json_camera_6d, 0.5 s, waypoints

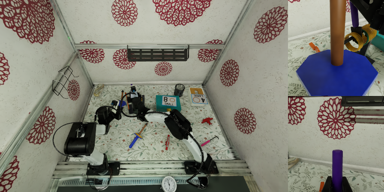R -88 -44 902, -24 -77 59, 97 -18 15, 12. L -178 91 913, 48 -46 75, 86 39 -31, 19. Camera 885, 0 -64 -77
{"right": {"position": [-0.088, -0.044, 0.902], "rotation": [0.013, -0.606, -0.795, 0.971, -0.181, 0.153], "gripper": 0.012}, "left": {"position": [-0.178, 0.091, 0.913], "rotation": [0.151, -0.799, -0.582, 0.865, 0.392, -0.314], "gripper": 0.019}}

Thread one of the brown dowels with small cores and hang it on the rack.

{"right": {"position": [-0.088, -0.043, 0.902], "rotation": [0.009, -0.608, -0.794, 0.972, -0.181, 0.149], "gripper": 0.000}, "left": {"position": [-0.223, 0.087, 0.924], "rotation": [0.469, -0.769, -0.434, 0.654, 0.632, -0.416], "gripper": 0.000}}
